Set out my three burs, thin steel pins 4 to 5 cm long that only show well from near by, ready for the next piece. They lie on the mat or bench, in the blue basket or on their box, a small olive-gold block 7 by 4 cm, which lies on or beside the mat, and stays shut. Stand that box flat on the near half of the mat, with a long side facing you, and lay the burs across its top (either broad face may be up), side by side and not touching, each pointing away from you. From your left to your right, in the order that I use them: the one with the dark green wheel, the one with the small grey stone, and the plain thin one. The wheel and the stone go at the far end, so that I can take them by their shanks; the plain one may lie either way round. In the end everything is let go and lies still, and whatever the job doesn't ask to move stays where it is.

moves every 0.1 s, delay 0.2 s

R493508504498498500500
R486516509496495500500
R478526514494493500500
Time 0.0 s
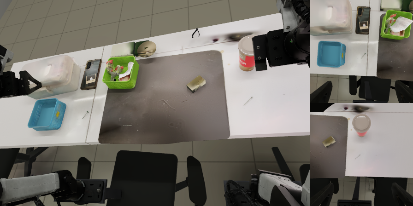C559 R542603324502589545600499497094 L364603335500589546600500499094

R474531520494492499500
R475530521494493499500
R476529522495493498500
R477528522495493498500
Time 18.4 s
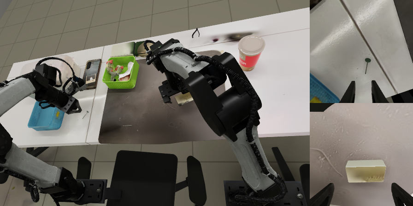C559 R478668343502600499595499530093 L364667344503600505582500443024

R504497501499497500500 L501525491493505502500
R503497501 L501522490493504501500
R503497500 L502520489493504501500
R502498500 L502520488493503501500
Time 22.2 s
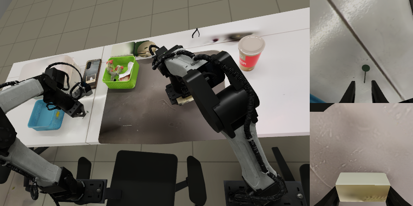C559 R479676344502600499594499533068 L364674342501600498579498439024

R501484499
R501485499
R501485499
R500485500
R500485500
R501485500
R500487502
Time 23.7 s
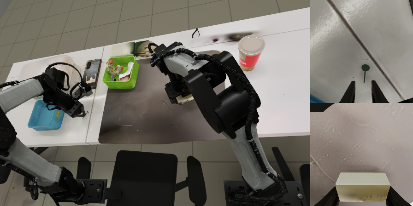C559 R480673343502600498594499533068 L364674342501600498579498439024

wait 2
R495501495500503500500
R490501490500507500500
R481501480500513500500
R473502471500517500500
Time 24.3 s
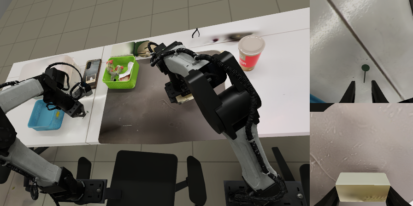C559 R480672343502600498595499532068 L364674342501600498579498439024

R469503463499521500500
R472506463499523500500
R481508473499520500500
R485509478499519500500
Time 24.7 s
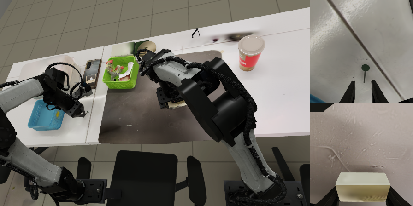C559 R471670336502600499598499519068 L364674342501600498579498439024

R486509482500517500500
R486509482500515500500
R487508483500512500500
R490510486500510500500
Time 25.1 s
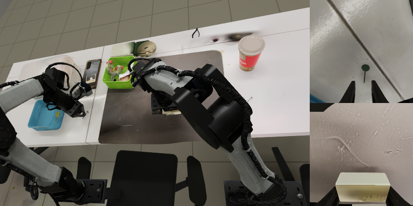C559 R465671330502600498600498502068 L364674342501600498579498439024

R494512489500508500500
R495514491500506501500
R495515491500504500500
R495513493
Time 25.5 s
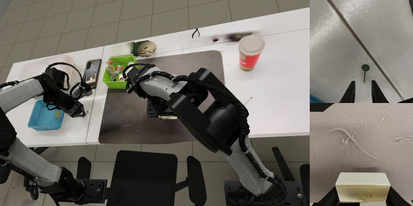C559 R462671326503600498600497493068 L364674342501600498579498439024

R496513494
R498514494
R499515495
R500515494
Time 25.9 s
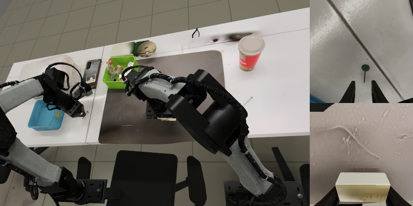C559 R461672326502600498599498490068 L364674342501600498579498439024

R500515494
R501515494
R500514494
R500514495
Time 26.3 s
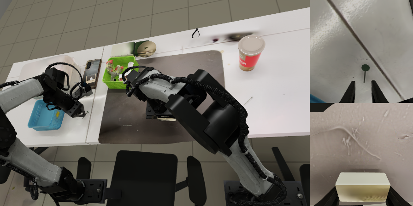C559 R461673326502600499599498490068 L364674342501600498579498439024

R500514494
R500512495
R500509497
R500507499
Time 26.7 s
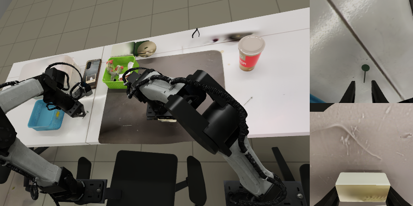C559 R461674325502600498599498490068 L364674342501600498579498439024

R501506499
R502505499
R502505498
R502505498
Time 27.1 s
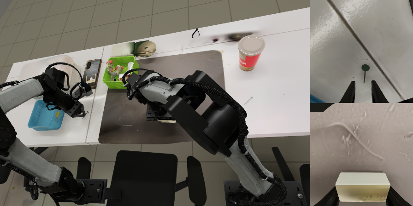C559 R460675325501600499599499490068 L364674342501600498579498439024

R502504499
R501502499
hold
hold
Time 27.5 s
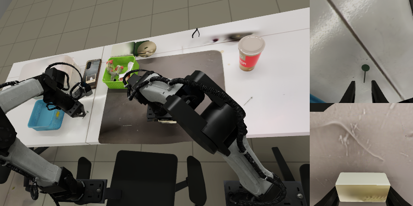C559 R460676324502600498599498490068 L364674342501600498579498439024

R501501500499500500517
R501501500499500500517
R501500500500500500510
hold
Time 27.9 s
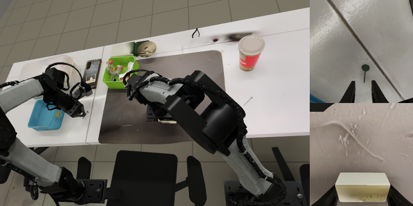C559 R461676324502600498599498490079 L364674342501600498579498439024

R500498500
hold
R500493500
R500488501
R499479501
R499471501
R499467501
R498466502
R507466502501502501495
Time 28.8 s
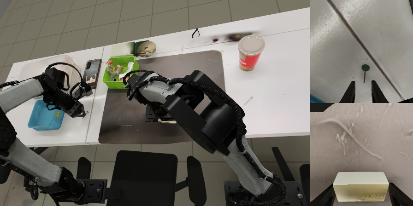C559 R461675324503600497599496490084 L364674342501600498579498439024

R515464503501504502495
R529468505502509502494
R540474507502512502494
R549483506501515501494
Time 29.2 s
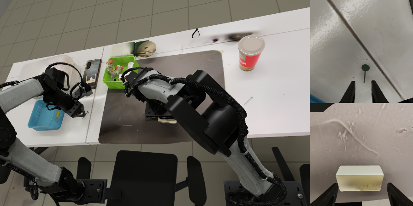C559 R462671324503600497599496489079 L364674342501600498579498439024

R548489507501515501494
R544490509502514502494
R540490512504514503494
R526488512505510504494
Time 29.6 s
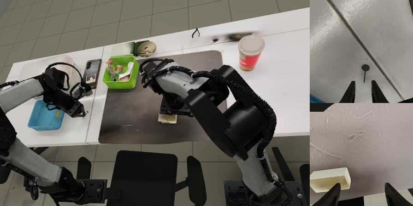C559 R478669325505600494597494475071 L364674342501600498579498439024

R526489512505510504494
R530490512505511503494
R538491511505512503494
R530490511505510503494
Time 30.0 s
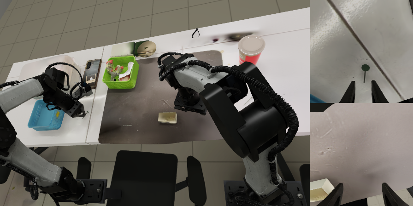C559 R489670326504600493593494463062 L364674342501600498579498439024

R529490511505509503494 L500502498
R531491512505509503494 L500505497500502500500
R538492512505511502494 L500507495
R531491511505508502494 L500507495
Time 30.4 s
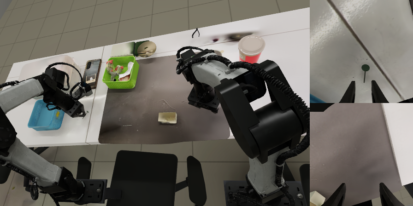C559 R500670327503600493587494451054 L364674342501600498579498439024

R529491511505507502494 L500509495
R532491511506507502494 L500511496
R539492511505509501494 L500512497
R532491510505507501494 L500511498501503500500
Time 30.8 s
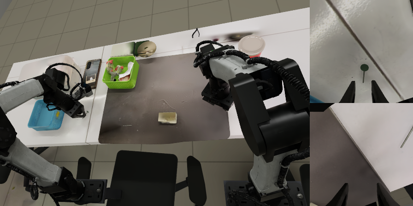C559 R512671329502600493580494440045 L364675341501600497579498439024

R528491511505506501494 L500512499501503500500
R526492510505505501494 L500512499
R527493509505506501494 L500512498
R527493509505506500494 L500512498
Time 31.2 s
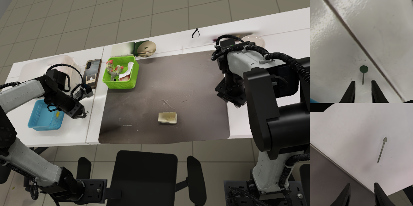C559 R522672330501600493573495432037 L364676341501600497579498438024

R521494508504504500494 L500511498
R513494506504502500494 L500510498
R511496506504501500495 L500510498
R510498506504500500500 L500510498
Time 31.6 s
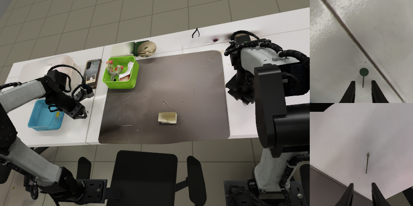C559 R530672331500600494567496426028 L364677341501600497579498438024

R511500506503500500500 L500510498
R511501505 L500508498
R510502505502501500500 L500508499
R510504504 L499508500
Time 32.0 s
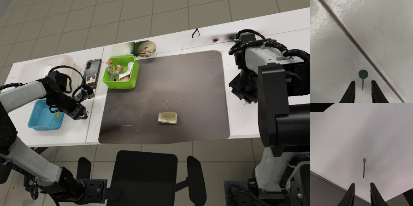C559 R532672332500600496565497424025 L364678341501600497578498438024

R508504503 L499508499
R506504502 L500508499
R504502502 L500508499
R503501502 L500508498
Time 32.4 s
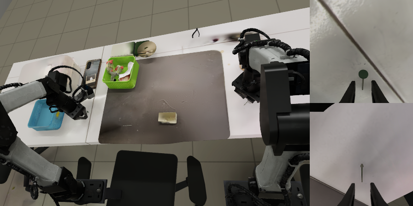C559 R534673333500600496564497423025 L364678341501600497578498438024

R503501502 L500508498
R503501502 L500508498
R503501501 L500508498
R502500501 L500508498
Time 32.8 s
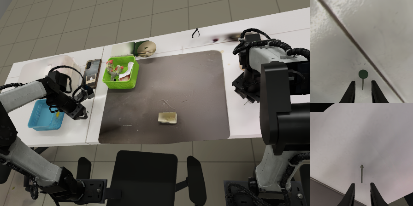C559 R535673333500600497564497424025 L364678341501600497578498438024

L500508498
L500508498
L500508498
L500508498500501500495
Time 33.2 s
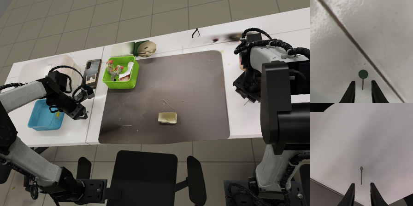C559 R535673333500600497565498424025 L364678341501600497578498438024

L500508498500501500495
L500508498500501500494
L501508497500501499494
L501508496500501499494
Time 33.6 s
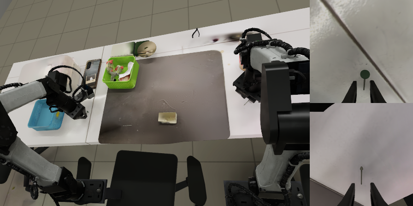C559 R535673333500600497565498424025 L364678341500600498578499437019

L502508496499501498494
L502508495499501498495
L502508495499500498495
L502508496499500498495
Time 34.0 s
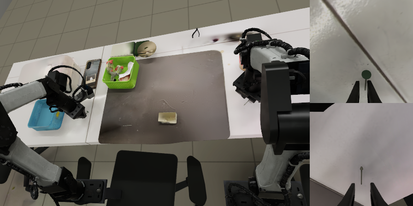C559 R535673333500600497565498424025 L364678341499600498578500437011

L503508495499500499495
L503507495
L502507495
L502507495
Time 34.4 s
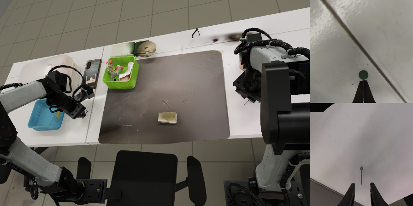C559 R535673333500600497565498424025 L364678341500600499578500437001

L502507495
L502500495
L502494495
L502485496
L502477496
L501478497
L501478500
L501480502
L501481502
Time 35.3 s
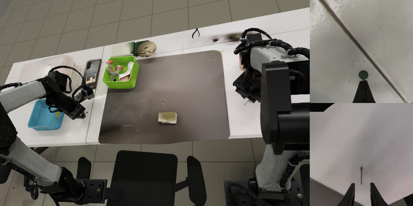C559 R535673333500600497565498424025 L364677340500600496577497437001

L500482503503500499500
L500482504503500499500
L500484504503500499500
L501490503
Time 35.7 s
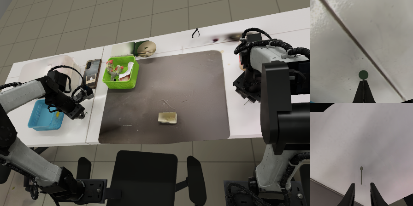C559 R535673333500600497565498424025 L364676339500600495577497437001

L502496500
L502501499
hold
L501501501
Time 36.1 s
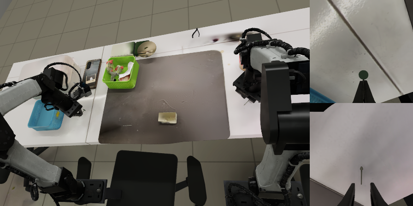C559 R535673333500600497565498424025 L364672340500600498577499437001

L501501501
hold
hold
hold
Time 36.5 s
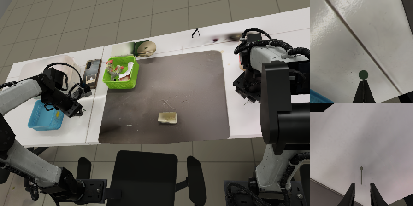C559 R535673333500600497565498424025 L364672340501600497577498436001

hold
L512500499501498501500
L524499497501495501500
L537498494500492501500
L544498490500490500500
L544499486499487500500
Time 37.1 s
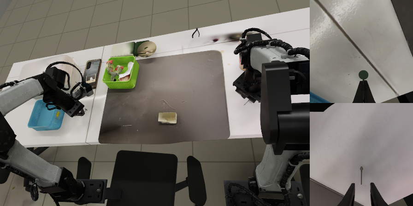C559 R535673333500600497565498424025 L368672341501600498577498436001

L543501482498485500500
L543501482498484501500
L543501481498483501500
L529502484498485501500
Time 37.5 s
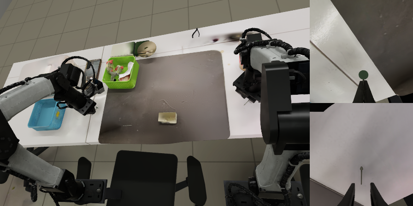C559 R535673333500600497565498424025 L383670339501600500580499440001

L527501484498485501500
L529501483498485501500
L537500483498485501500
L530500486498488501500
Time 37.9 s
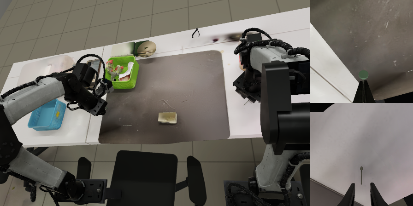C559 R535673333500600497565498424025 L395670336501600500585499448001

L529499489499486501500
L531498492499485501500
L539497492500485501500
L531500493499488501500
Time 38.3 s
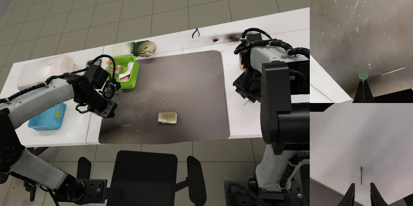C559 R535673333500600497565498424025 L406669332501600499589498454000

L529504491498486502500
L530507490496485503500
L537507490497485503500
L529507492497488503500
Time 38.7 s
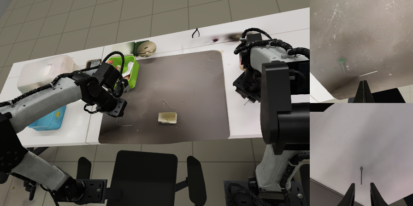C559 R535673333500600497565498424025 L418666330503600501592498461000

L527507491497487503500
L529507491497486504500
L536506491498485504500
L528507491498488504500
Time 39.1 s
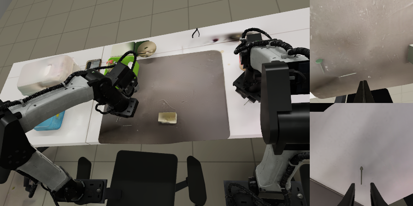C559 R535673333500600497565498424025 L430665328503600500595497469000

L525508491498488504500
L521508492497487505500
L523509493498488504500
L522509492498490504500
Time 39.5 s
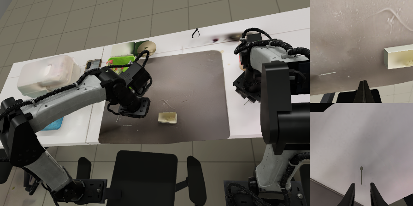C559 R535673333500600497565498424025 L441664325504600500597497476000

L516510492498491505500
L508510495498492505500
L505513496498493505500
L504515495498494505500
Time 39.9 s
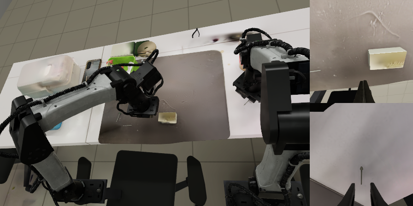C559 R535673333500600497565498424025 L449664324504600500598496482000

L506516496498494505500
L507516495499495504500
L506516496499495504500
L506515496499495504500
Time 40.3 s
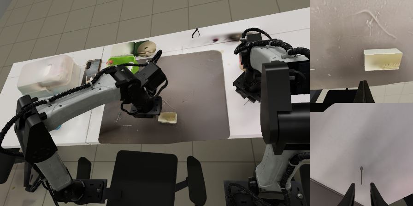C559 R535673333500600497565498424025 L451665323503600499599497485000

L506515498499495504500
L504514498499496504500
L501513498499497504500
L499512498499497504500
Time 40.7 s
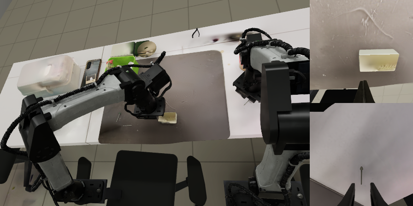C559 R535673333500600497565498424025 L454666322503600499599497487000

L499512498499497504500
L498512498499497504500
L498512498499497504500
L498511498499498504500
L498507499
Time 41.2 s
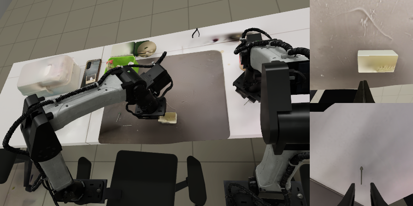C559 R535673333500600497565498424025 L454666322502600499599498489000

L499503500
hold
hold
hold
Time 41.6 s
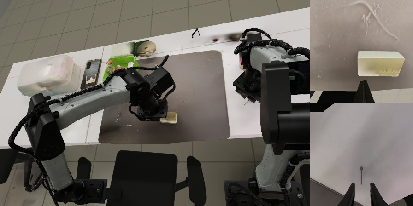C559 R535673333500600497565498424025 L454669321500600497600500490000

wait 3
L489500503501502500500
L479500505501504500500
L465500507501506500524
L456498510502508499524
L462490514504509496515
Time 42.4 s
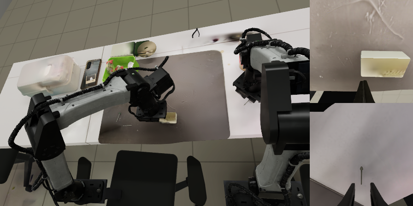C559 R535673333500600497565498424025 L451671321497600495599502489004

L465486516506511494500
L466488516506512493500
L464492513505512495500
L461493514505512495500
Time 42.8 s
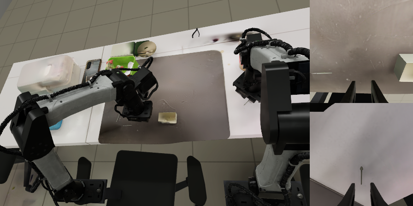C559 R535673333500600497565498424025 L437671324495600494599504485023

L461494514505513495500
L462494513505513495500
L466493513505513495500
L471494512505513496500
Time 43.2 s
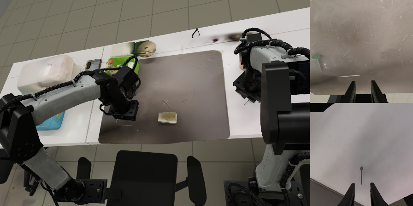C559 R535673333500600497565498424025 L424671327496600493598502478023

L476495510505512496500
L479495508505510496500
L482495507506509496500
L489494506506507496500
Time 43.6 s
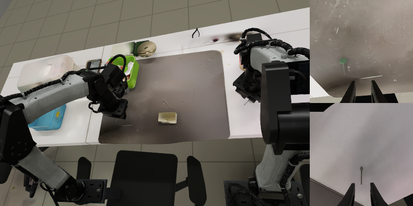C559 R535673333500600497565498424025 L414671330497600493596501471023

L492496506506506496500
L494498506506505497500
L492500505505504497500
L492501505505504497500
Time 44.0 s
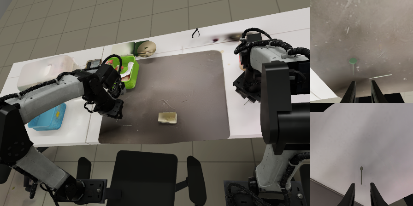C559 R535673333500600497565498424025 L411671331498600493594500467023

L492501505505504497500
L492501505505504497500
L494500505505503497500
L496498505506503497500
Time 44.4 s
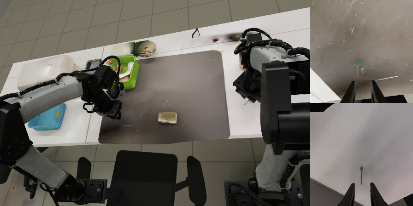C559 R535673333500600497565498424025 L408672331498600493594500465023

L498497504505503497500
L499497503505502497500
L499496504505502497500
L499496504505502497500
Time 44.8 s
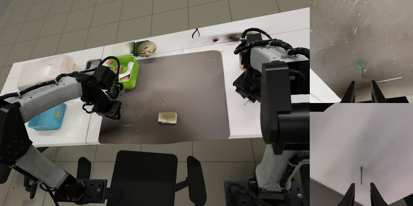C559 R535673333500600497565498424025 L408673331498600493593500464023

L499496504504502497500
L500496503503501498500
L501498502
hold
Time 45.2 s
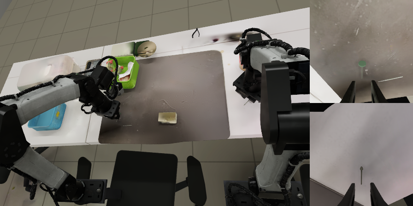C559 R535673333500600497565498424025 L407672332499600497593499463023

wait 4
L500505500
L499509501
L498509502
L498510501
